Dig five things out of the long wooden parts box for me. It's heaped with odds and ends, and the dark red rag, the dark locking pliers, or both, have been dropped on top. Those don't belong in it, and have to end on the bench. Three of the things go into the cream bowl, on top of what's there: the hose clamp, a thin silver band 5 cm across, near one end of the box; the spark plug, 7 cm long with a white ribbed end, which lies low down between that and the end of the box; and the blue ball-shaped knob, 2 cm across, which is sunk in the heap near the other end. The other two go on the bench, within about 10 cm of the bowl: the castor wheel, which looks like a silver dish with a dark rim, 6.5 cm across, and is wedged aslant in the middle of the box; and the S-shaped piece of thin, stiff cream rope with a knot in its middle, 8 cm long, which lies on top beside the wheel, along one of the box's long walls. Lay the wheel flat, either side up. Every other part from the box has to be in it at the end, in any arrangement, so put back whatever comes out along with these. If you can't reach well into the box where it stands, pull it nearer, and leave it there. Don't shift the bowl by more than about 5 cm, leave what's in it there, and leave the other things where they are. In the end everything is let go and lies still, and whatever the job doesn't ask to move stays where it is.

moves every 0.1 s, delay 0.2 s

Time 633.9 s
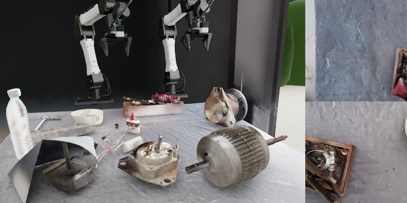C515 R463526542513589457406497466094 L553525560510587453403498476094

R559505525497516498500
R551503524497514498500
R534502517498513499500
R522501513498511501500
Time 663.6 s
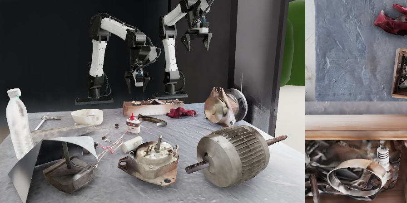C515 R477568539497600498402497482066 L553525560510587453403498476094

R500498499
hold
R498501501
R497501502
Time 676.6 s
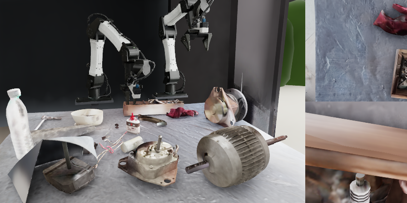C515 R471586541498600490406494466028 L553525560510587453403498476094

R500513502
R500513502
R500511503
R501508502
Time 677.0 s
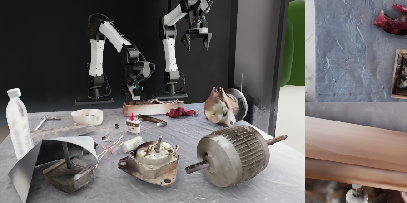C515 R470587541496599490406493466028 L553525560510587453403498476094

R501506503
R501505503
R501504503
R501504503
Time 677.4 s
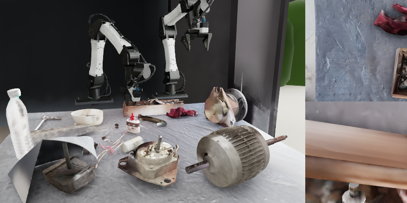C515 R470588541496599489406492466028 L553525560510587453403498476094

R501504503
R501504503
R501504503
R501504503
R501504504
R501504503
R501504503502500500473
R501504503502500500473
R498504503502500501483
R498504502501500501483
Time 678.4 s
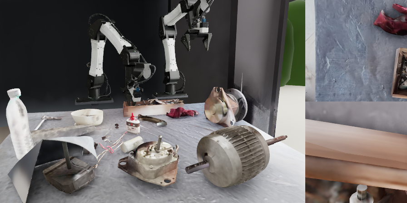C515 R471588541497599490406494466018 L553525560510587453403498476094

R498504502501500501483
R498498503
R498492503
R498483503
R498474503
R499459502
R498445502
R497443502
R493446504
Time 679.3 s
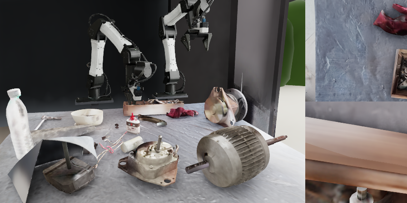C515 R472584540497599490406493465018 L553525560510587453403498476094

R490459507
R489470508
R490476507
R492476505
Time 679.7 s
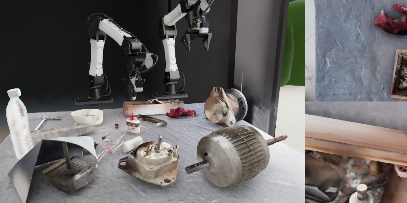C515 R473576540496599491406493465018 L553525560510587453403498476094

R494476504
R495476503
R495479502
R495487503
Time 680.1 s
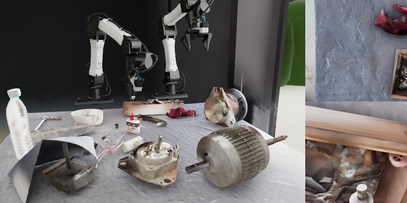C515 R472574541496599491407493465018 L553525560510587453403498476094

R495496503
R496501502
R499501500
hold
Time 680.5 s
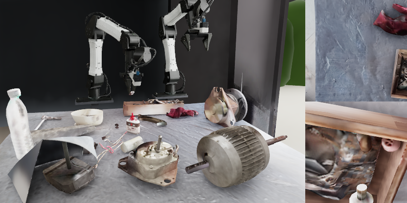C515 R471570542496599490406493465018 L553525560510587453403498476094

R501501498
R501502498
R501502499
R501502498
R501502499
R501502499
R501502499
R501502499
R490501488501501500490
R480500477
R464499460502503500490
R453497448502503500490
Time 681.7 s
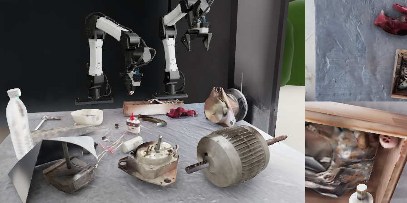C515 R469570540497600492405494468018 L553525560510587453403498476094

R446497443502501500490
R444498445504499501490
R444502449505497501490
R445505450506496501490
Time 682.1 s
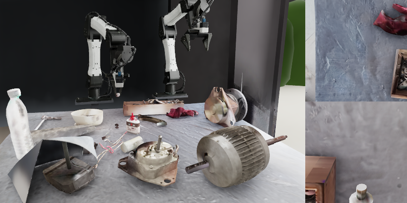C515 R451568519498600491402496481018 L553525560510587453403498476094

R454521461506497501490
R464534470507497501490
R481541487506496500490
R494540490502496499490
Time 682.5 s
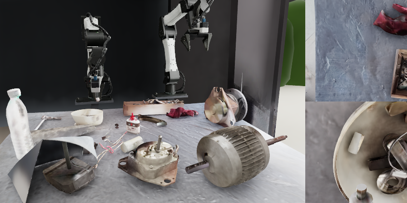C515 R434572504496600496401495487018 L553525560510587453403498476094

R501531493499496498490
R501529498500496498490
R502524500501496499490
R502518502501496499490
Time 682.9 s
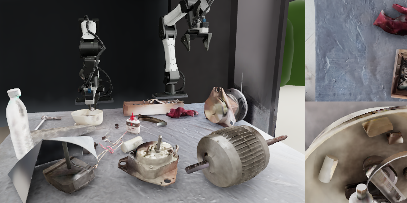C515 R432580501496600497401496486018 L553525560510587453403498476094

R501514502501496499490
R500512503501497500490
R500512504502497500490
R500511505502497500490
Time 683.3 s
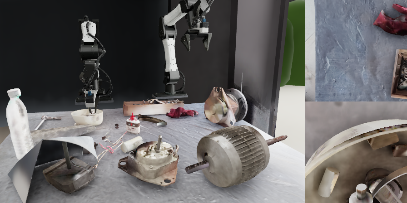C515 R433582501497600496401496485018 L553525560510587453403498476094

R500509504502497500514
R500507503502498500513
R500504501501499500511
R500502501
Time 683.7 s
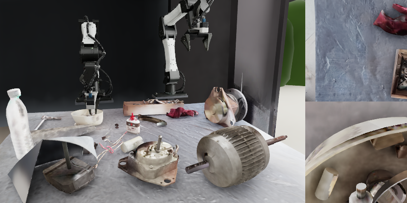C515 R432584502497600498401497483030 L553525560510587453403498476094

hold
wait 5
R500485501 L511500506
R501471501 L521500513
R514453510499500499500 L530500518
